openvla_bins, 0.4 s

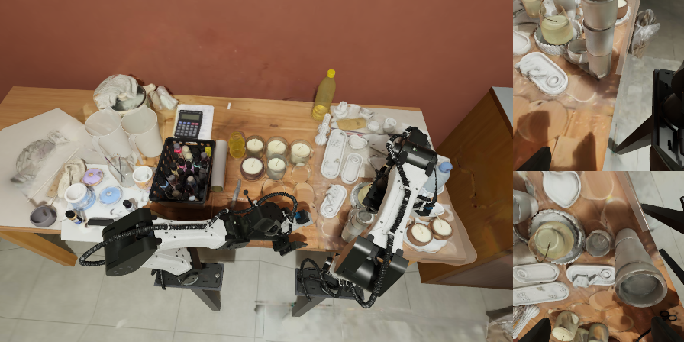R 341 78 821, 6 43 90, -56 76 -33, 79. L 130 183 873, 83 15 54, 19 84 -52, 77. Camera 968, 1 -52 -85

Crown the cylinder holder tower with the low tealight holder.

137 116 138 128 128 128 216 128 128 128 128 128 128 211
